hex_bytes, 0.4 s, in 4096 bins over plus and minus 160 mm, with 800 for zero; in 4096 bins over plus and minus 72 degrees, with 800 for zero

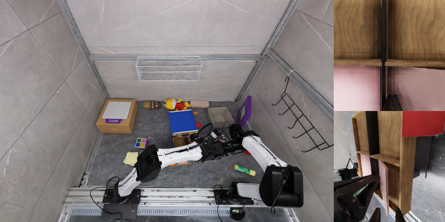R 237 746 323, -78 62 2, 62 78 6, 18. L 148 779 313, -9 93 37, 99 5 14, 0. Camera 892, 0 76 65, 100 0 0

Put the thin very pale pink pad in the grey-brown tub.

7FF7FC8167FE803803CD97EC7E981B804803800FFF
